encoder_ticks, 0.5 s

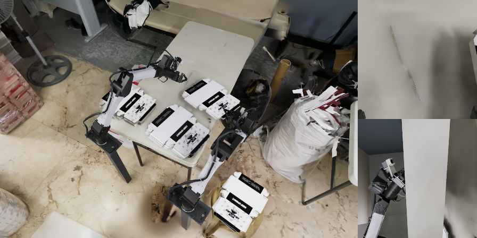R joints -4 142 91 28 -73 72, 554 -188 81, 33 94 -10, -9 -8 -99, 11. L joints -7 138 112 -18 15 -12, 628 196 76, 68 -33 -66, -14 -94 31, 92. Camera -232 -437 1178, 44 33 -83, 60 -80 -1
2001,3669,3087,2372,1214,2867,11,1973,3616,3325,1846,2215,1913,92

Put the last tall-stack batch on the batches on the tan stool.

2002,3671,3104,2362,1183,2856,0,1973,3615,3327,1847,2212,1913,92
